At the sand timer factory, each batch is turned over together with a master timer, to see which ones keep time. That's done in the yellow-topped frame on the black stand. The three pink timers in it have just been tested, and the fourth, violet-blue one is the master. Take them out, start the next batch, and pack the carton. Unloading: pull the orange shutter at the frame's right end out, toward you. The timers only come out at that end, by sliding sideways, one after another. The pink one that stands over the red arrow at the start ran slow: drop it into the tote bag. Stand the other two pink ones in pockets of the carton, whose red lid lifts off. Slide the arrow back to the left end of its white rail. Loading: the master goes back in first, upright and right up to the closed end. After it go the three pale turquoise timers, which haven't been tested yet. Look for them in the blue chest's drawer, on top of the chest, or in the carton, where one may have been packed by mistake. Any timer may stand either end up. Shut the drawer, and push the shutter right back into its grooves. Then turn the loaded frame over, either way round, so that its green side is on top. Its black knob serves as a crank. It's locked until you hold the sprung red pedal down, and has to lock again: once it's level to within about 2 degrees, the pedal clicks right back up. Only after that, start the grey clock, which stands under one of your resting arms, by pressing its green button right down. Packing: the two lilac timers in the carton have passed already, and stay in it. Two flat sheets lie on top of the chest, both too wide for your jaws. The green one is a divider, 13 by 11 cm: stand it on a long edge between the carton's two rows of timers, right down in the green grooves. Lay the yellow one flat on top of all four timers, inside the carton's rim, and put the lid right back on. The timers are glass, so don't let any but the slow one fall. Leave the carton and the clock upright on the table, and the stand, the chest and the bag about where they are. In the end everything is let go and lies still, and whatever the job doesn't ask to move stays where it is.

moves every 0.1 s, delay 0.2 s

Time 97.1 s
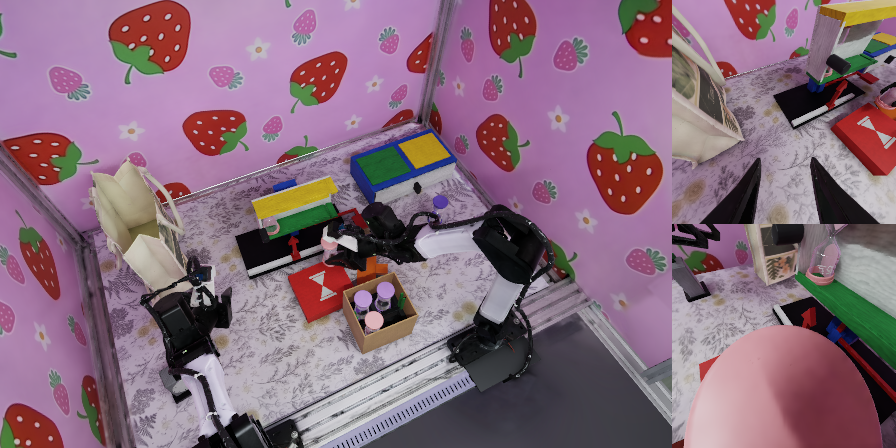C556 R493747390414551505505499600035 L431734362508550586600500491050

R493509492497490500490
R494511492497490499490
R494509494497491500490
R494506495498493500490
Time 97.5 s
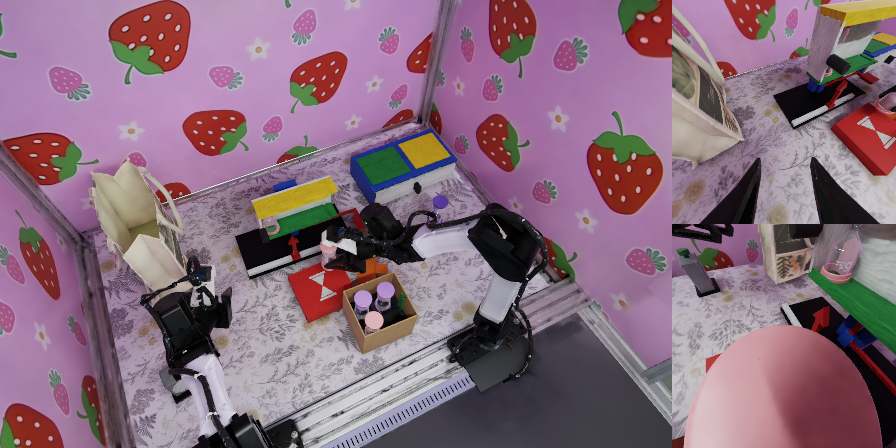C556 R492748388414551499498499600035 L431734362508550586600500491050

R496505495497495499490
R495504496498496499490
R495504496497496499490
R496504496497496499490
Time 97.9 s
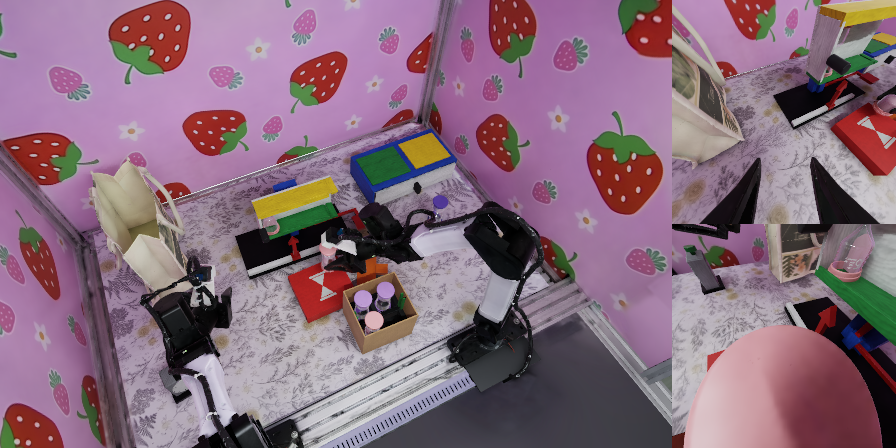C556 R492749388414551496495499600035 L431734362508550586600500491050

R497505496497497499490
R500506496497498498490
R501504498
R500502499
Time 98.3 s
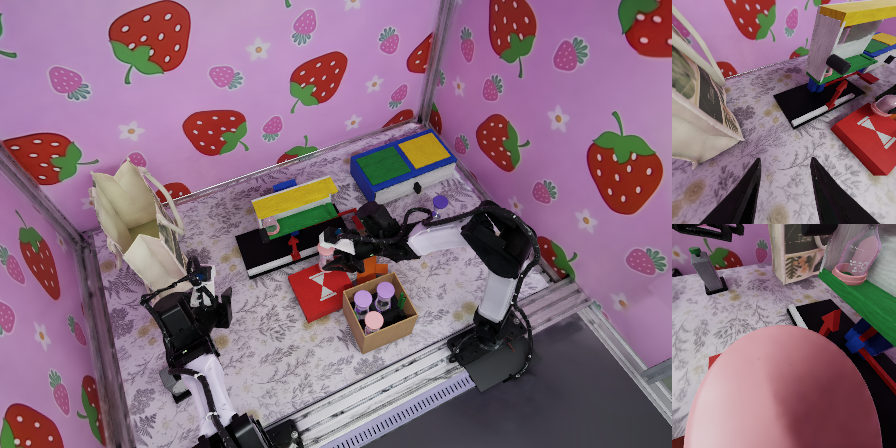C556 R491750388414550493492500600035 L431734362508550586600500491050

hold
hold
hold
hold
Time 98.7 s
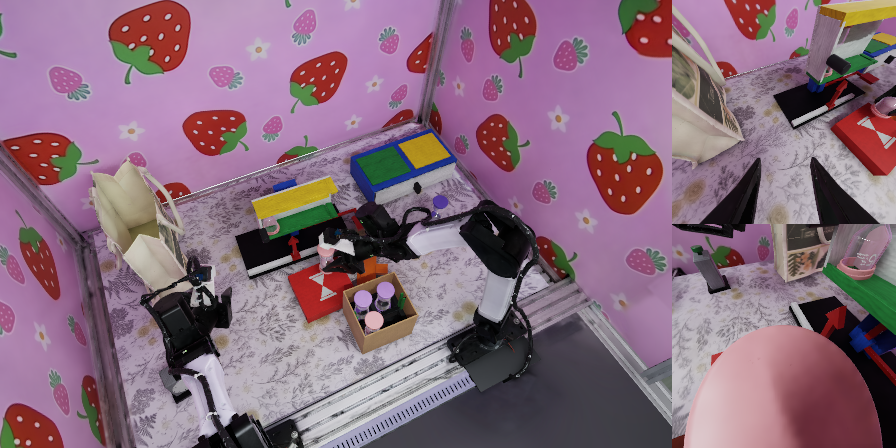C556 R491750387415551491491502600035 L431734362508550586600500491050

hold
R498504502502501503490
R495508504503501505490
R497516503503501504490
R501524500501501502490
R504519498500500500490
R504512498499501500490
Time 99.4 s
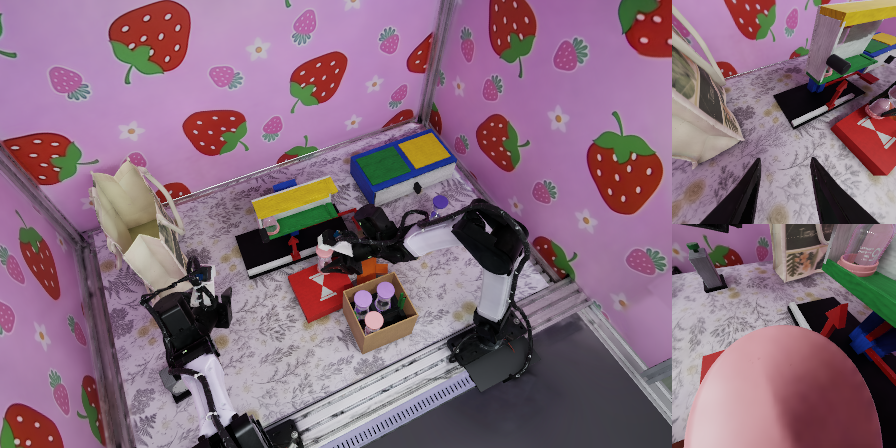C556 R490754388414550492491500600035 L431734362508550586600500491050

R503503499
R503501499
R504503498500501500517
R504503498500501500517
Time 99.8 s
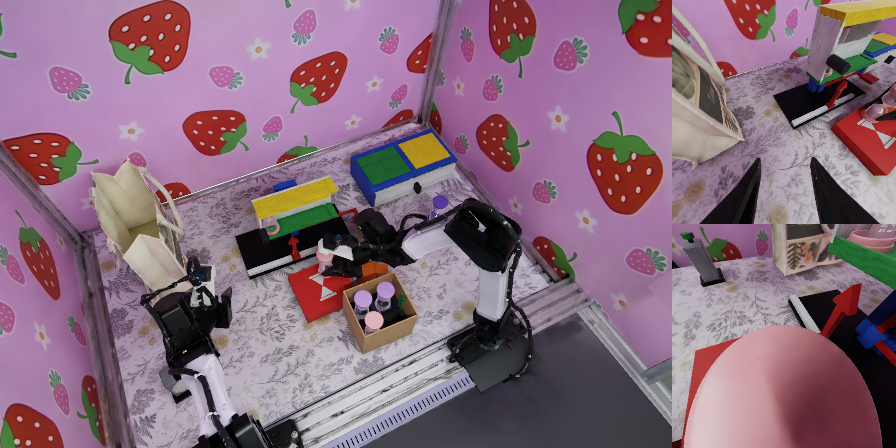C556 R490757388414550492491501600035 L431734362508550586600500491050

R504503498500501500513
R504503498
R502501499
hold
